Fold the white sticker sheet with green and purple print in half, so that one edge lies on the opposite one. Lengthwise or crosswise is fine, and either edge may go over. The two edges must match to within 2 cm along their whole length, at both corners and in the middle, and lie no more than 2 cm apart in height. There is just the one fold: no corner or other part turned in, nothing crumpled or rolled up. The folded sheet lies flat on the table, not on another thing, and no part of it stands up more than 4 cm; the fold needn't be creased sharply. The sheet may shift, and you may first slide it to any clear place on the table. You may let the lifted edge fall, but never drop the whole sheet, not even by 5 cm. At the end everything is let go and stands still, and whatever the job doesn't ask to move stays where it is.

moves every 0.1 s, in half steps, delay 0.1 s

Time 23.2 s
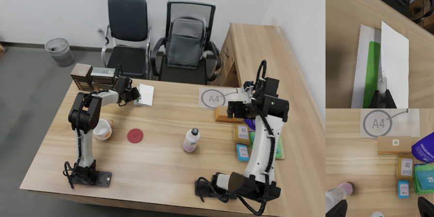C558 R584668349504588547600499493094 L465734420545572553584446502008

hold
hold
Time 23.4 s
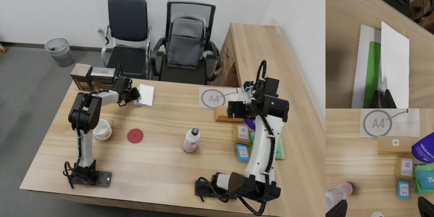C558 R584668349504588547600499493094 L465735420545572552584446502008

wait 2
L500498500500500500522
L500498500500500500522
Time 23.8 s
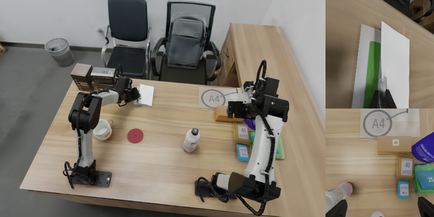C558 R584668349504588547600499493094 L465735420545572552584446502010

L500498500500500500517
hold
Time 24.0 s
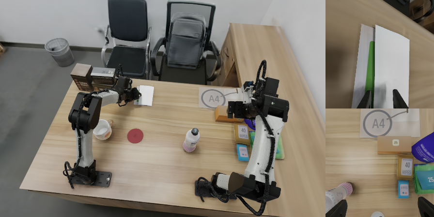C558 R584668349504588547600499493094 L465735420545572552584446502029

hold
hold
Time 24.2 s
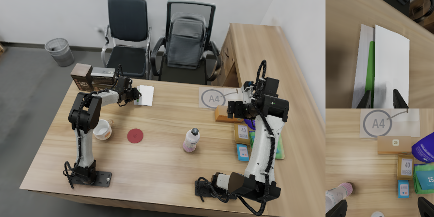C558 R584668349504588547600499493094 L465735420545572552584446502029

L501468492499500508500
L504436483500500516500
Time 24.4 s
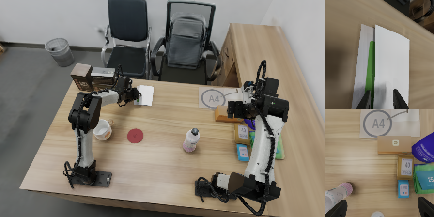C558 R584668349504588547600499493094 L465735420545572552584446502029

L508400467499500526500
L513360458504498534500
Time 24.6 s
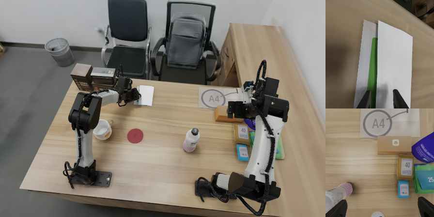C558 R584668349504588547600499493094 L465735418543576550586449504029

L522342447509500537500
L521352439507498541500
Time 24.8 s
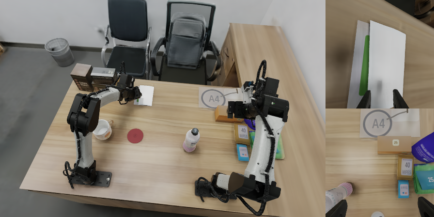C558 R584668349504588547600499493094 L469723415538578551590456501029

L502406449502496534500
L484454464497492525500
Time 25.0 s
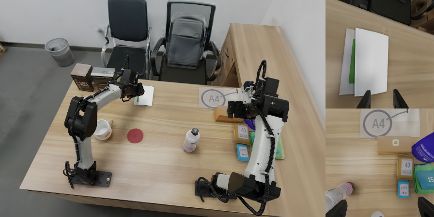C558 R584668349504588547600499493094 L472715413534578552592461498029

L471480475494492519500
L472480485497492512500
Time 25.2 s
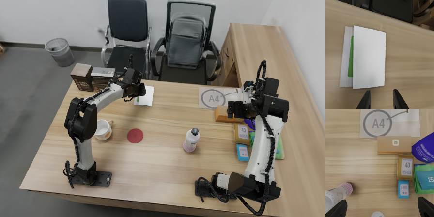C558 R584668349504588547600499493094 L472714410530581550594466499029

L479472490501494508500
L483468496505494505500
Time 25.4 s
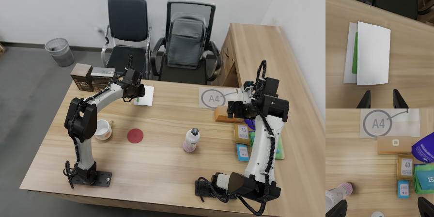C558 R584668349504588547600499493094 L471715409527583549595468501029

L488466497504496503500
L494464501506498501500
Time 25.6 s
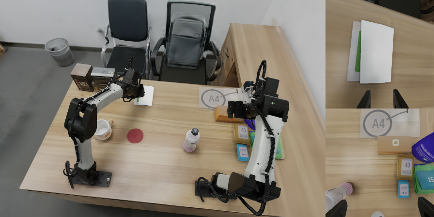C558 R584668349504588547600499493094 L470715409526583549595470502029

L498472502
L500488502
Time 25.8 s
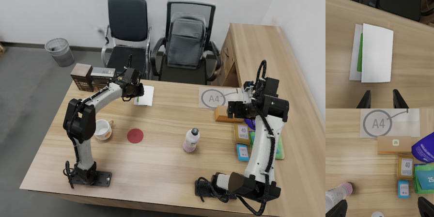C558 R584668349504588547600499493094 L469711409525582552595470502029

hold
L502508500
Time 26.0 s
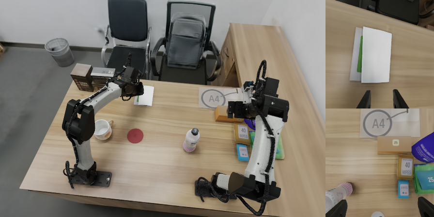C558 R584668349504588547600499493094 L469710409525582552595470502029

L502506500
L502506500
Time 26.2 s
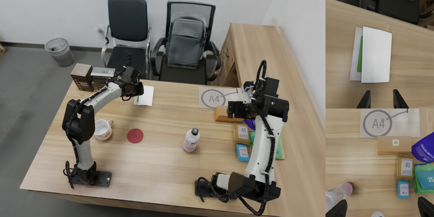C558 R584668349504588547600499493094 L469710409525582552595470502029

L502506500
L502506500
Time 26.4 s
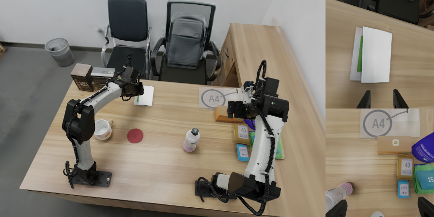C558 R584668349504588547600499493094 L469710409525582552595470502029

L502506500
L502506500
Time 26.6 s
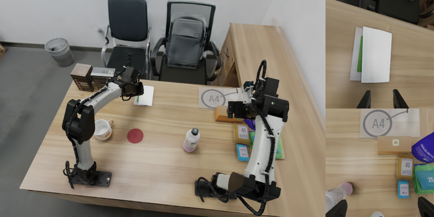C558 R584668349504588547600499493094 L469710409525582552595470501029

L502506500
L502506500
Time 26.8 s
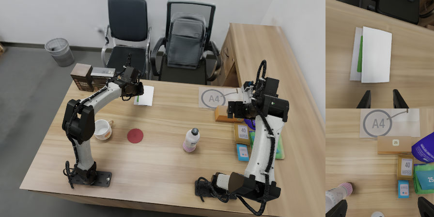C558 R584668349504588547600499493094 L469710409525582552595470501029

L502506500
L502506500
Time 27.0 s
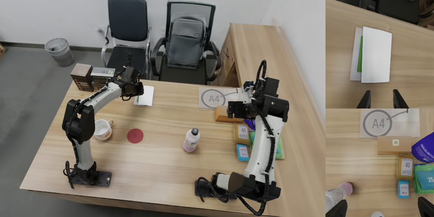C558 R584668349504588547600499493094 L469710409525582552595470501029

L502506500
L502504500
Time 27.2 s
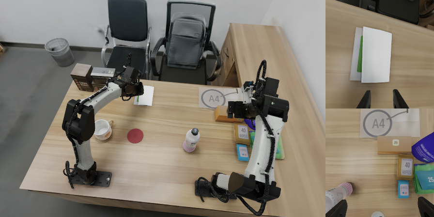C558 R584668349504588547600499493094 L469710409525582552595470501029

L502504500
L502506500
L502504500
L502504500
L500504500
L500504500
done
